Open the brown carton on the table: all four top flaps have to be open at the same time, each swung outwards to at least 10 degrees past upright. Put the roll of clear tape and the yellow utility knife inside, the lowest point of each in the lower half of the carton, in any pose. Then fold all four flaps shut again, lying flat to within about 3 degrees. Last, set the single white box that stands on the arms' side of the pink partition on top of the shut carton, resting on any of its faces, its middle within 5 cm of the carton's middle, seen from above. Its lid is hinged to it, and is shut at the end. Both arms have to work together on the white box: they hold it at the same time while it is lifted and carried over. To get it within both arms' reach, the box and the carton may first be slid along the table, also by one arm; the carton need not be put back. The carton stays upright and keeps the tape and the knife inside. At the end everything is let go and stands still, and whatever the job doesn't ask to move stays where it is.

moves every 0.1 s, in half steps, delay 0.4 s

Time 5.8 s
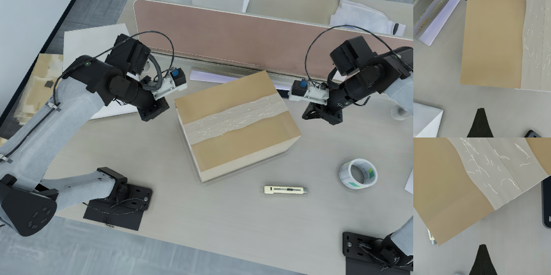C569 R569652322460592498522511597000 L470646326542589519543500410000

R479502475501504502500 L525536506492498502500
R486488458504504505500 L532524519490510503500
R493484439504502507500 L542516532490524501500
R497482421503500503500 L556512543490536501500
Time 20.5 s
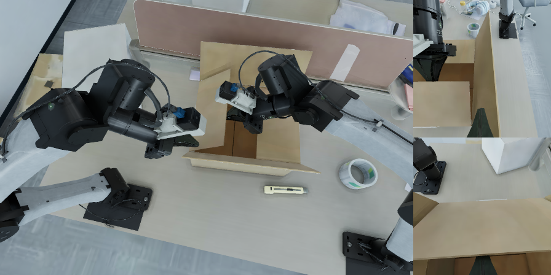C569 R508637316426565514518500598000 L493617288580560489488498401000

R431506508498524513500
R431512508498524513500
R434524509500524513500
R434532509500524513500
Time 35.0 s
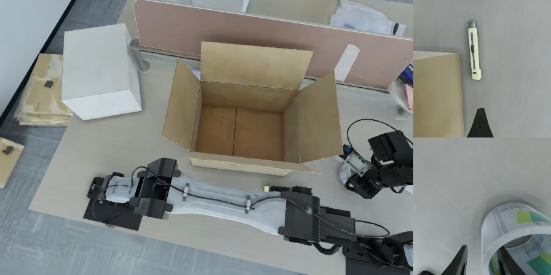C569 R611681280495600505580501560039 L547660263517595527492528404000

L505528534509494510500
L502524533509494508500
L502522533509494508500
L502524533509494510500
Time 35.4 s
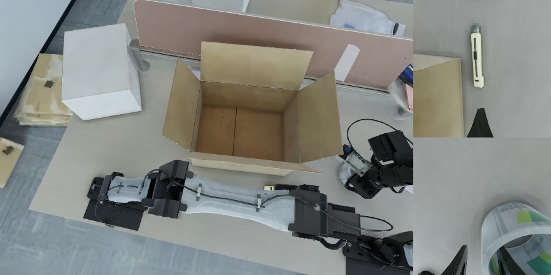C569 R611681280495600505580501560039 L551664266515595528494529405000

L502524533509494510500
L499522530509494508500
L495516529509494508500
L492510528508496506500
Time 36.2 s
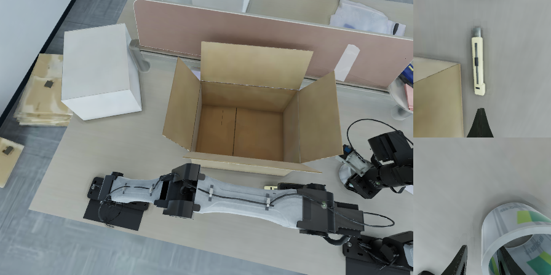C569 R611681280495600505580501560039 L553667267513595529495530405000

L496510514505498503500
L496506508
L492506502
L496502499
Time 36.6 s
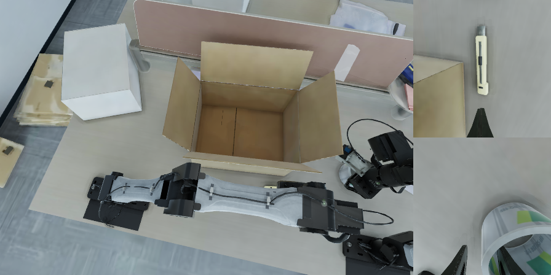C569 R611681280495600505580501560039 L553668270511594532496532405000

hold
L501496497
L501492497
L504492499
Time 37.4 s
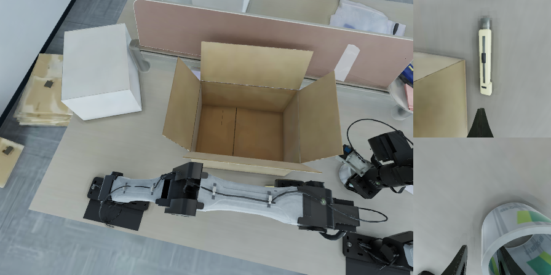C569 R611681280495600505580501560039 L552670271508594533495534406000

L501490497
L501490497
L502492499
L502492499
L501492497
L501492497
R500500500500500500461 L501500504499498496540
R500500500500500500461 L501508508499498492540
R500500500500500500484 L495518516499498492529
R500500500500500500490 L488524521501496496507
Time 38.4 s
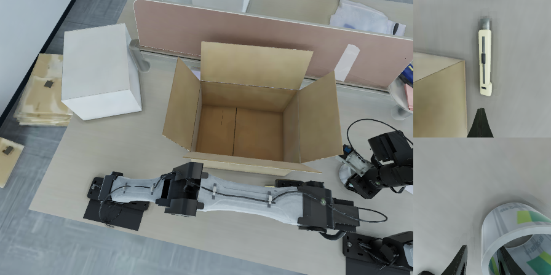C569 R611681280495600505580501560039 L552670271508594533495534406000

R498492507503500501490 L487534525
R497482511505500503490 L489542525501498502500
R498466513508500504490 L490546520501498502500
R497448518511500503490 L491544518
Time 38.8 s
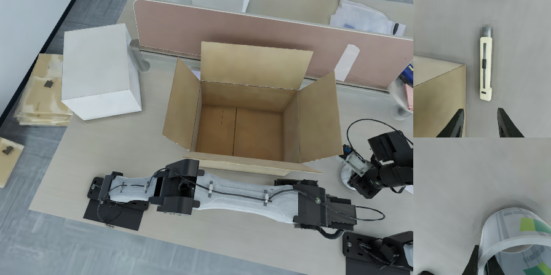C569 R611681280495600505580501560010 L553671272515593533499533406045

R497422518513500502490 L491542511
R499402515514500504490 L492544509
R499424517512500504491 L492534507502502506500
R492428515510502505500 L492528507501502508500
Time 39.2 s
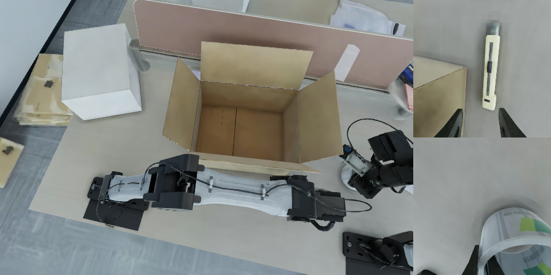C569 R611680279495600505580501560010 L553676275516593533502533406045

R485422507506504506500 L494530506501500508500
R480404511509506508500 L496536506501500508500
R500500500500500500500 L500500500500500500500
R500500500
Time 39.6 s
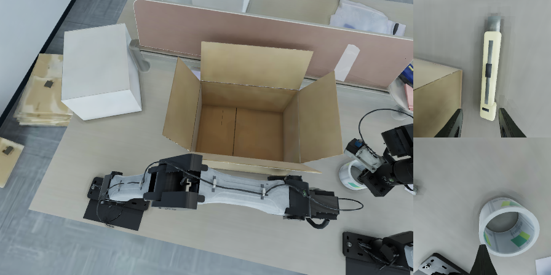C569 R611668280495600507580500560000 L553680276516593533502533406045

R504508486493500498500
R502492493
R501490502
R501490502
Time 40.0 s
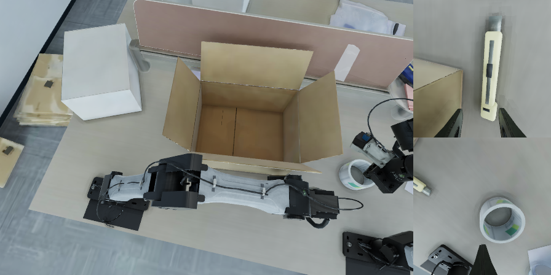C569 R610662281494599508580499560000 L553680276516593533502533406045

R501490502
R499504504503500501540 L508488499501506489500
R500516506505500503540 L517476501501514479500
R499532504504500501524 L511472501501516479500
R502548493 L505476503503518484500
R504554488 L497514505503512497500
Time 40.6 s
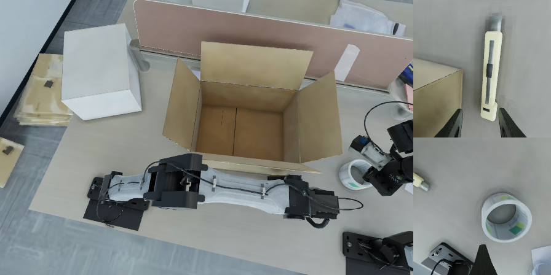C569 R610663280495600505580501560008 L553680276518593533502533406045

R504550488 L489546506502508508500
R504540488 L485556507502504512500
R504540488494500500500 L487558506500502513500
R503540491494500500500 L489560506500502513500
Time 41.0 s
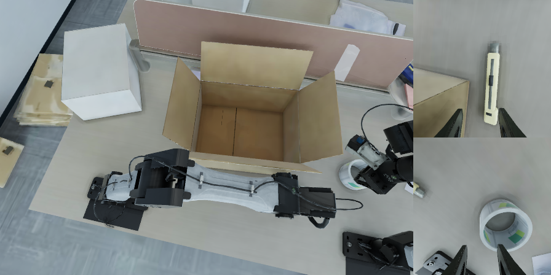C569 R610668282494599509580499560039 L558674275535588531501533406045

R504540488494500500500 L489566504500502513500
R504536486494500500500 L487570504501500515500
R504526486494500500500 L484568503499500515500
R503526489494500500500 L486568502499500515500
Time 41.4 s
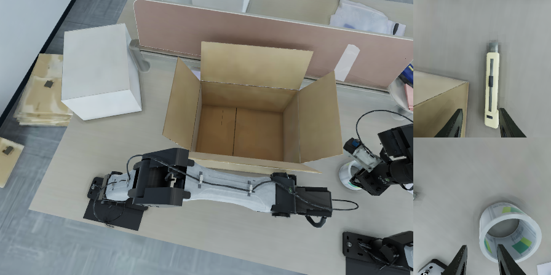C569 R610673282494599510580499560039 L557676276535588531500534406045

R503528489 L487570504501502515500
R504532486494500500500 L487574504499502515500
R504532486493500498500 L482576504499502517500
R504526486494500500500 L482572504499500517500
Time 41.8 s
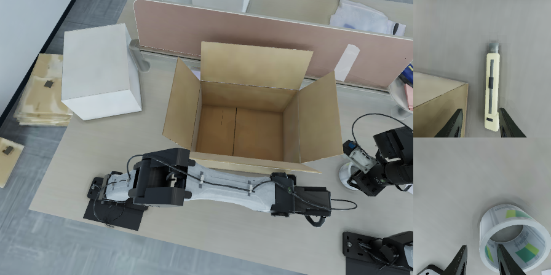C569 R610675282494599509580499560039 L557677276535588531500534406045

R504520486494500500500 L484568501499500517500
R504516488 L485564501499500515500
R503514489 L485560501501502515500
R503514489 L485558501501502515500
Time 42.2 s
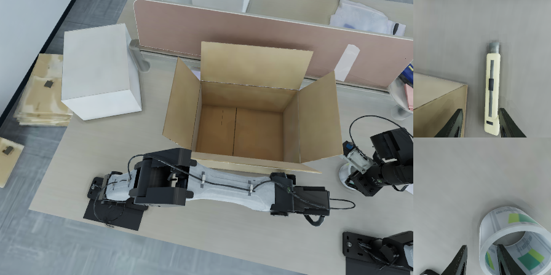C569 R610678282494599509580499560039 L557679277535588531499534406045

R503514489 L486558502501502515500
R503510491 L487550500500500513500
R501506496 L490532501499500509500
L496512501
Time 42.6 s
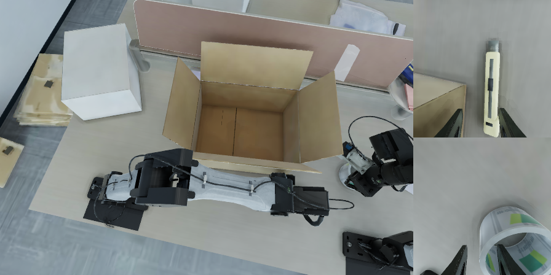C569 R610679281494600508580500560039 L557680277534588531499534406045

L496512499
L496512499
L496512501
L496512501
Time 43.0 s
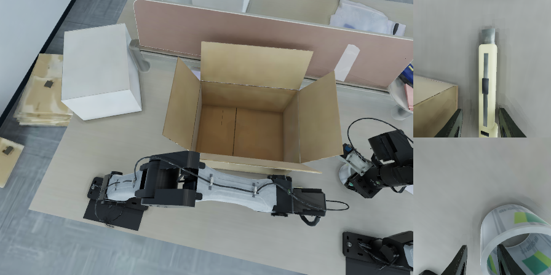C569 R610680280495600507580500560039 L556685277530590532497534406045

R499502498 L496512501499500503460
R499506498497500499500 L496512499499500503460
R499508498 L496510501499500503478
R499508498 L498508501499500503482
R499506498 L500496500500500500482
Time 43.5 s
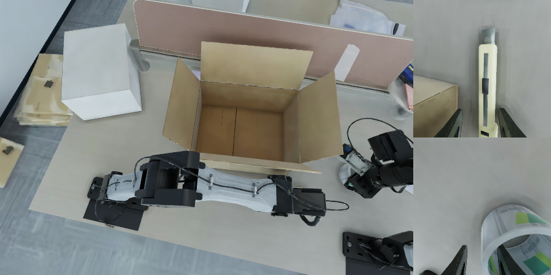C569 R610680280494600506580501560039 L556686277530590531497534406022

R499504498 L506486500499500498482
L510458497498500494490
L515432493499502490490
L516432492498502488490
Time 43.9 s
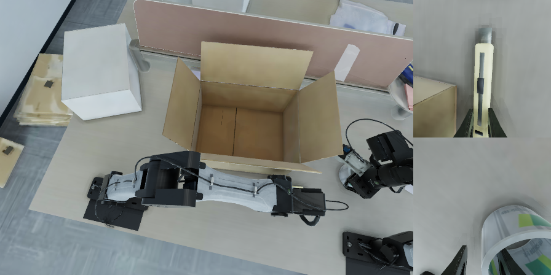C569 R610681280495600505580501560039 L556686277530590531497534406018

L513420483500502487490
L511404475499504485490
L515404476499504484490
L511398477499502484490
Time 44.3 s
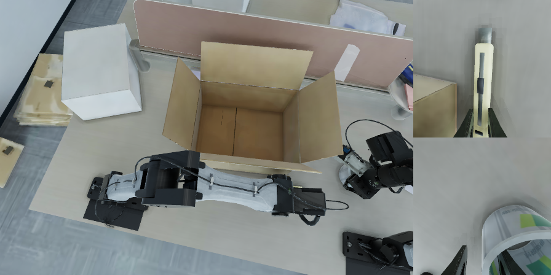C569 R610682280495600505580501560039 L555686277528591531496533406018

L506392475499500484490
L508388474500500481490
L518392477499500477490
L519396481499498477490
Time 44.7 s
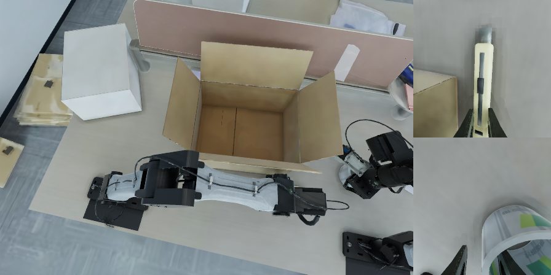C569 R610682280495600505580501560039 L552685277524592531495533406018

L516398484499498477490
L514398485499498479490
L514396485499498479490
L516396484501498479490
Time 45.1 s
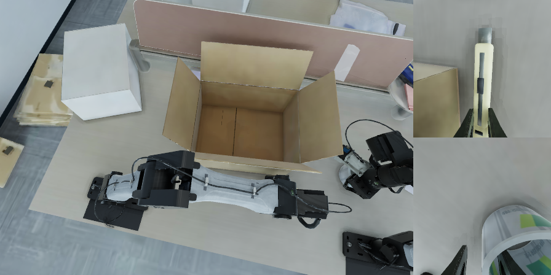C569 R610682280495600505580501560039 L550681275522593531493533406018

L518398484501498477490
L518404484501500477490
L518408486501500477490
L519412487501500477490
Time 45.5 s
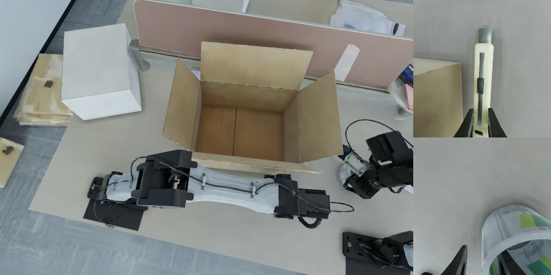C569 R610682280495600505580501560039 L549678275520593531494533406018

L519414487501500479490
L519414487501500479490
L519414487501500477490
L516424491501498479490
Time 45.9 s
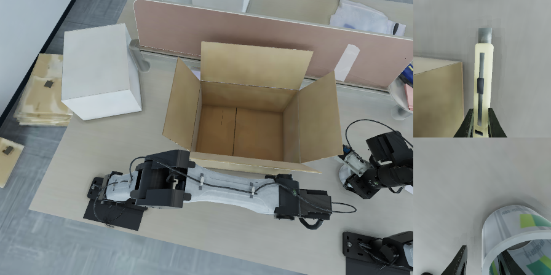C569 R610682280495600505580501559039 L549677275520593531494533406018

L511446496501498485490
L507474502502498493490
hold
L497510503
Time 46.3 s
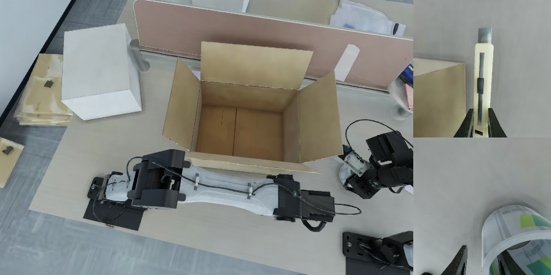C569 R610682280495600505580501559039 L550672273525592530495533406018

L496510501
L496510501
L498510501
L498510501
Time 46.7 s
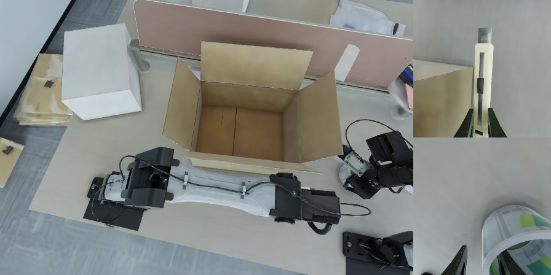C569 R610682280495600505580501559039 L552665273530590531498533406018

L498508501
L498508501
L498508501
L498508501
L498508501
L498508501
L500508500
L498508501
L500508500
L500508500
L502476493515504493490
L505446484529508484490
L505408475539510477490
L502374474545512470490
L499338484546508462490
L495320491549506457490
L487310498546502455490
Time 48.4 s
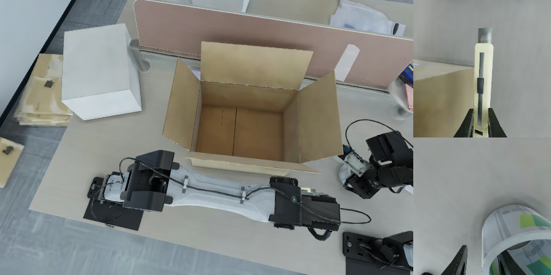C569 R610682280495600505580501559039 L552664270533586539495543410018

L487356506534500468490
L484354509534498468490
L487346538530494469490
L486322561529490467490
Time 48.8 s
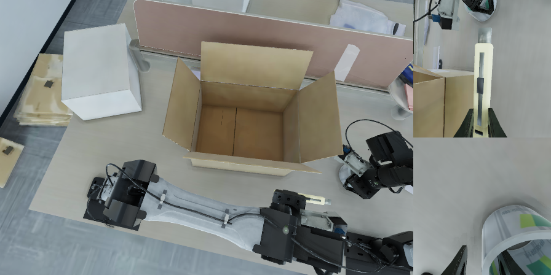C569 R610682280495600505580501559039 L552647265547572552497560420018

L488346554520492470490
L487382570510492480490
L491420587501492491490
L496440598495494497490
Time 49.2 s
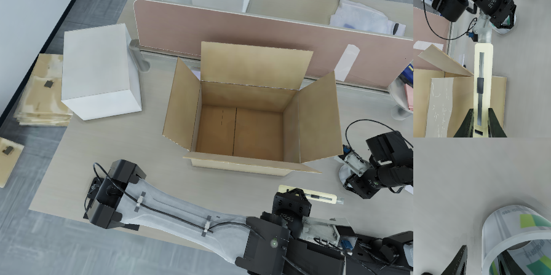C569 R610682280495600505580501559039 L551632266554557562503572431018

L497446575492498496490
L489470563490502501490
L481490559485504507490
L476504569482502510490
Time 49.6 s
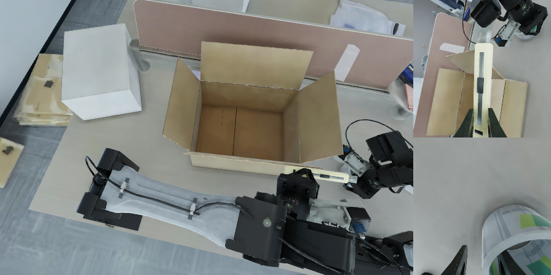C569 R610682280495600505580501559039 L552619279554551567511575435018

L475500559484502509490
L469506552482500508490
L464512550480502509490
L456520559478500509490
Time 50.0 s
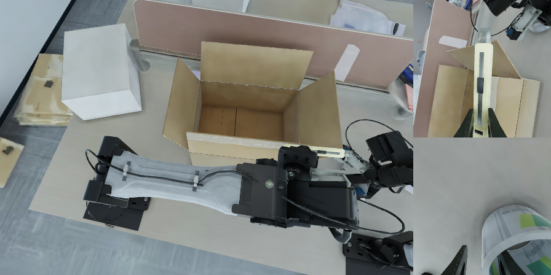C569 R610682280495600505580501559039 L551621291549557566508572431018

L461510549481500506490
L459512541480498504490
L455518536478498503490
L447526543474494504490
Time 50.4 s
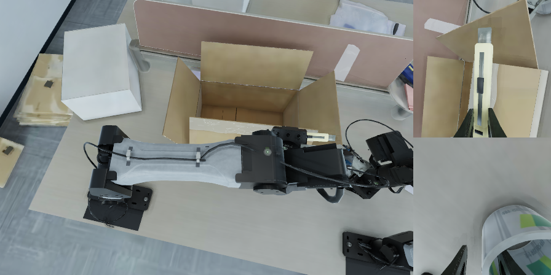C569 R610682280495600505580501559039 L547627301541567562504566425018

L455516536478496503490
L455518530479494501490
L453526524479492499490
L449534529477490499490
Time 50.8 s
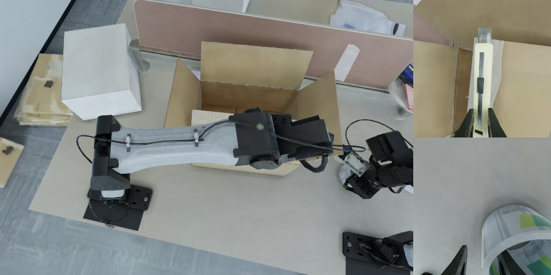C569 R610682280495600505580501559039 L541633308535574557503560420018

L460520526480490496490
L463524521481488494490
L463530514482486491490
L455542517481484494490
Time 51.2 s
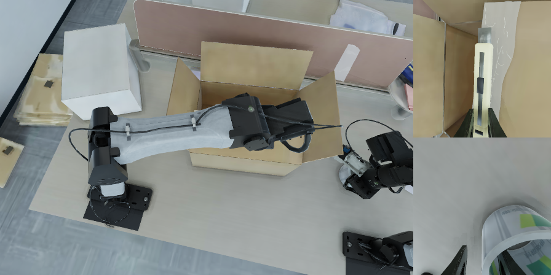C569 R610682280495600505580501559039 L532643316525583550505551414018

L457538516482484497490
L450562514482482502490
L444588514481480506490
L432612516479476513490
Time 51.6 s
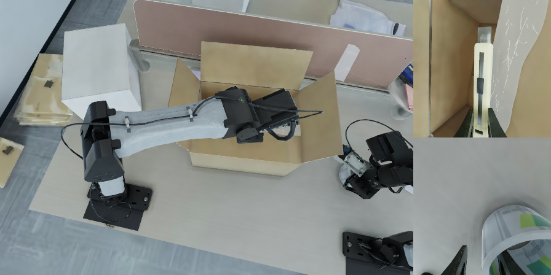C569 R610682280495600505580501559039 L528648319523585546510545411018

L431618514477478520490
L425638514477478526490
L427638514481482532490
L428636511481484538490
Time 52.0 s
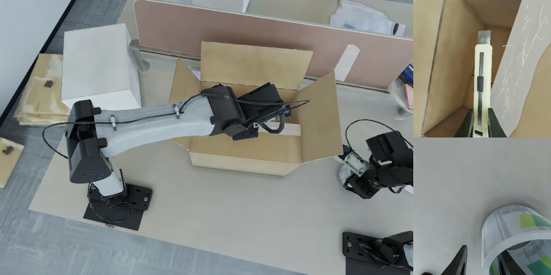C569 R610682280495600505580501559039 L526648321530584545520541411018

L429636509482486542490
L429634509482488542490
L429634509482488542490
L429634509482488542490
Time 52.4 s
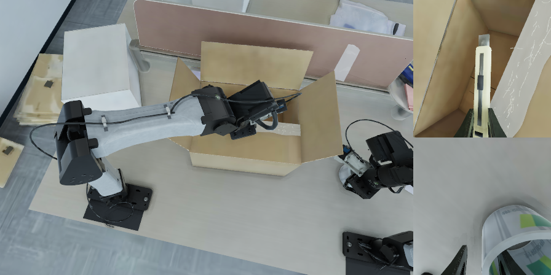C569 R610682280495600505580501559039 L526648322535582545528537411018

L429636509480488542490
L429636509480488542490
L429634509482490542490
L429634509483490544490
L429634509483490544490
L429634509481490544490
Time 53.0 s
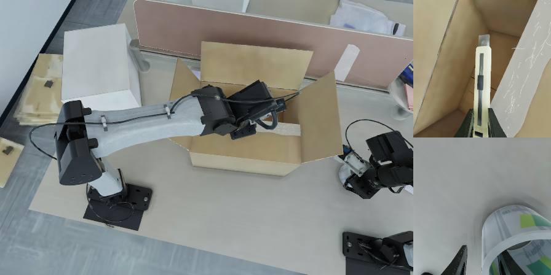C569 R610682280495600505580501559039 L526648322535582545529536412018

L429634509483490544490
L500500500500500500490
hold
L494514500
L492516501498498507490
L493488504492496501490
L496460508486492496490
L508458516478484484490
L527462525473478469490
L528476522465476465490
L527486518462476466490
L528486516461478464490
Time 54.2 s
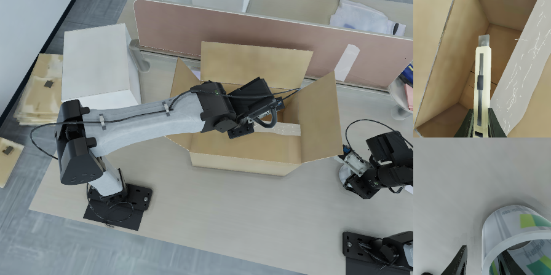C569 R610682280495600505580501559039 L524645323532585543532533411018

L530482513462478462490
L532478515462478460490
L535474516461476458490
L530490509470484468490
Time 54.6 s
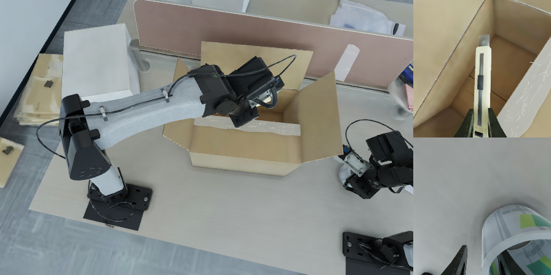C569 R610682280495600505580501559039 L526644327537586536546517413018

L524504503480492479490
L518516496489498487490
L509526495492500494490
L503528495491502497490
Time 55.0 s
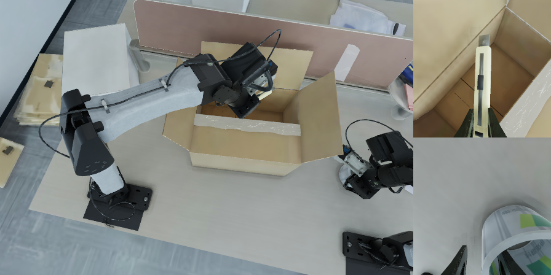C569 R610682280495600505580501559039 L528644331547584527560493420018

L503522497492502496490
L504522499494502496490
L502524499495502497490
L502522499495502497490
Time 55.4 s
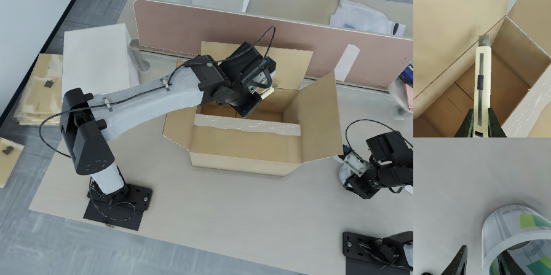C569 R610682280495600505580501559039 L530646331550583526561488421018

L502516499495502497490
L503512501495502497490
L503508501495502497490
L503508501494502496490
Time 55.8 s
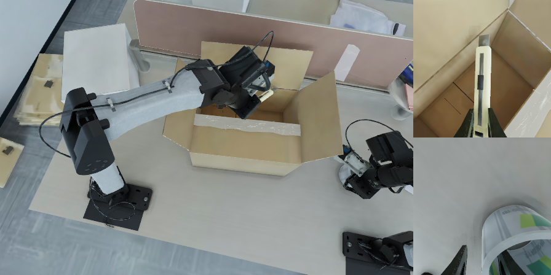C569 R610682280495600505580501559039 L530648331550583525560488421018

L504506501496502495490
L504506499
L501504497
hold
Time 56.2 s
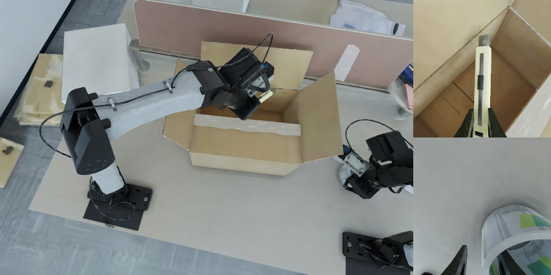C569 R610682280495600505580501559039 L530649331550583525560488421018

hold
hold
hold
hold
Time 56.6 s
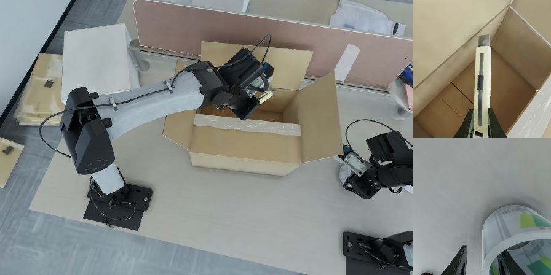C569 R610682280495600505580501559039 L530650331551582524560485421018

L508510487501498496490
L517520474501496491490
L501512460495486491490
L486490452489478491490
L483466453486472488490
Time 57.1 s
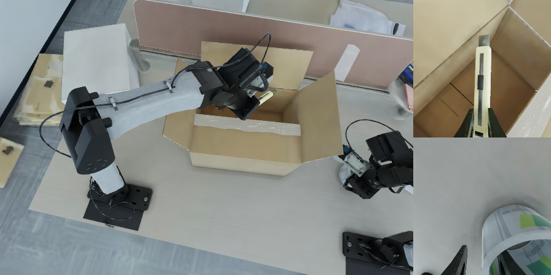C569 R610682280495600505580501559039 L531651331553581524559484421018

L484464451483470487490
L491446459488478489490
L491428467493486492490
L496410474498494494490
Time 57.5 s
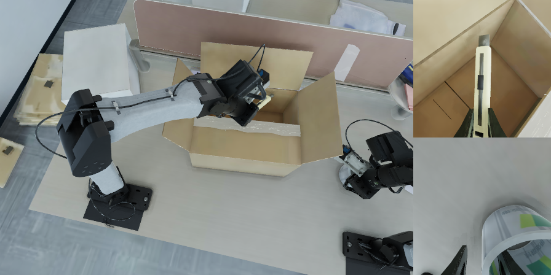C569 R610682280495600505580501559039 L531655328553581525565480427018

L504392480503498491490
L508376479503498484490
L506370473503496482490
L504370461500494481490
